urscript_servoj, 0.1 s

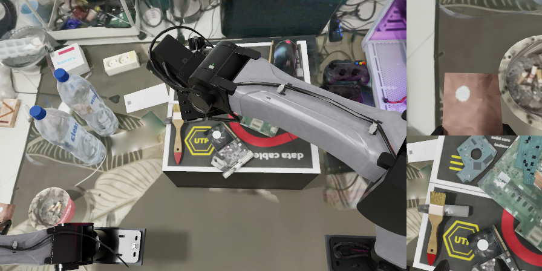R joints 57 116 109 -62 16 42, 294 58 151, 40 12 -91, 21 -98 -4, 42. L joints 99 128 66 -32 37 104, 45 649 -81, 60 2 -80, -5 -100 -6, 49. Camera 1 -4 701, 36 11 -93, 4 -99 -10
servoj([0.9935, 2.0298, 1.9007, -1.0885, 0.2848, 0.7349]) # right
rq_move(139) # right
servoj([1.7306, 2.2374, 1.1446, -0.5614, 0.6528, 1.8220]) # left
rq_move(119) # left

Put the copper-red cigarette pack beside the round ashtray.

servoj([1.0565, 2.1064, 2.0178, -1.1645, 0.4221, 0.9023]) # right
rq_move(140) # right
servoj([1.7724, 2.4019, 1.2966, -0.6129, 0.6554, 1.8293]) # left
rq_move(126) # left
